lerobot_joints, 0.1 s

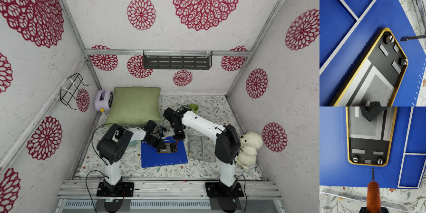R joints 44 114 98 -78 -1 -53, 260 -53 110, -4 -5 -100, 99 11 -4, 14. L joints -30 108 52 -15 46 -1, 241 24 18, -16 -74 -66, -54 -49 68, 0. Camera -132 71 868, 66 -1 -75, 0 -100 2
{"right_j1.pos": 43.6, "right_j2.pos": 113.6, "right_j3.pos": 97.9, "right_j4.pos": -78.0, "right_j5.pos": -0.9, "right_j6.pos": -52.9, "right_grip.pos": 15, "left_j1.pos": -29.9, "left_j2.pos": 108.1, "left_j3.pos": 51.8, "left_j4.pos": -15.1, "left_j5.pos": 45.9, "left_j6.pos": -1.3, "left_grip.pos": 0}

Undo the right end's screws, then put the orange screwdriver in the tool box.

{"right_j1.pos": 45.2, "right_j2.pos": 108.2, "right_j3.pos": 93.6, "right_j4.pos": -76.1, "right_j5.pos": -0.9, "right_j6.pos": -51.1, "right_grip.pos": 0, "left_j1.pos": -30.1, "left_j2.pos": 108.3, "left_j3.pos": 52.1, "left_j4.pos": -15.7, "left_j5.pos": 44.6, "left_j6.pos": -1.6, "left_grip.pos": 0}
